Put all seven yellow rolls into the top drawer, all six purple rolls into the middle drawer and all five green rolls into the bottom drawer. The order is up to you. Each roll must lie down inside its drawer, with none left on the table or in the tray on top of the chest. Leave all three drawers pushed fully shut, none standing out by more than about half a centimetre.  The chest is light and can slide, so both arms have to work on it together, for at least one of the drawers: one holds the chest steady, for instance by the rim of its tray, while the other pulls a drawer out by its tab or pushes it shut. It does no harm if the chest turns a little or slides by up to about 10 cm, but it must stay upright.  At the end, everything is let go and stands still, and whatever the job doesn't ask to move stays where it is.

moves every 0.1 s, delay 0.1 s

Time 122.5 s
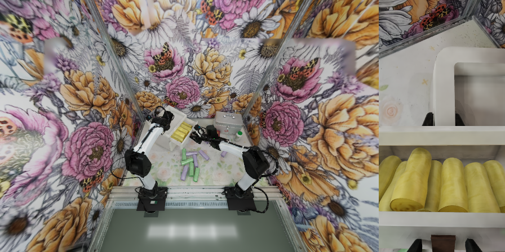C550 R504675377416535542546502589044 L435661379440568543549489586018

R454500527
R459501524
R464503521
R471504517
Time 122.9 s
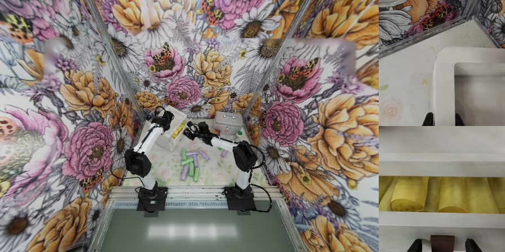C550 R491674385416533543545501589044 L435661379440568543549489586018

R475506514
R480507511
R482508509
R483508508
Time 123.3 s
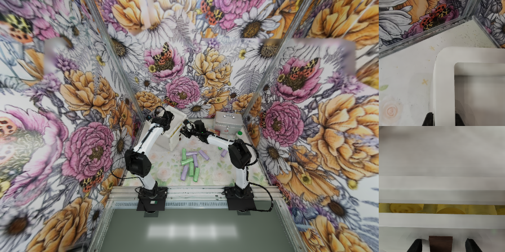C550 R485674389416533543546501589044 L435661379440568543549489586018

R484508508
R487509506
R490509504
R491509503
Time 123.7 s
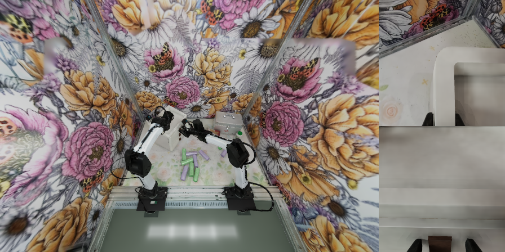C550 R483674390416533543546501589044 L435661379440568543549489586018

R491509502
R491509502
R493509501
R496506500
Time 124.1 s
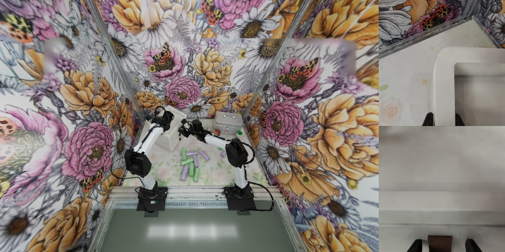C550 R482675391417534544547500588044 L435661379440568543549489587018

R498502500
hold
R498499500
R498499500
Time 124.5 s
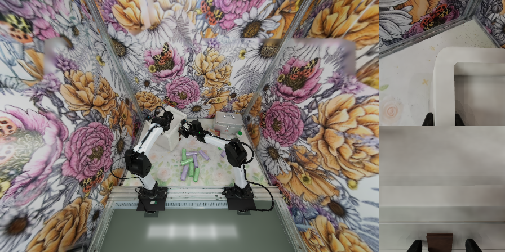C550 R481676391418535544548501588044 L435661379440568543549488587018

hold
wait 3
R509498495
R518496490
R531498481500499493507
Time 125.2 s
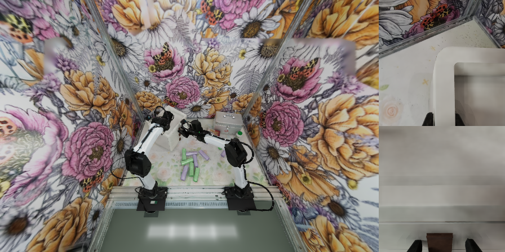C550 R481677391418535544548501588044 L435661379440568542548488587018

R541492475500497487507
R542489471501494478500
R540498467500492470500
R537519466497490462500
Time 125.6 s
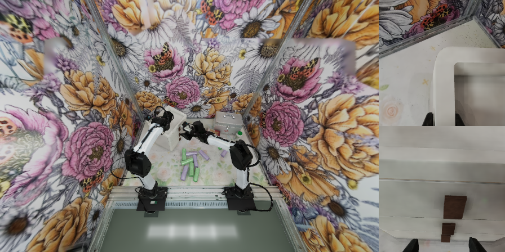C550 R488677383421546541544496590050 L435661379440568542548488587018

R534533465495489457500
R530539460492485454500
R528546457490483452500
R532556456486482449500
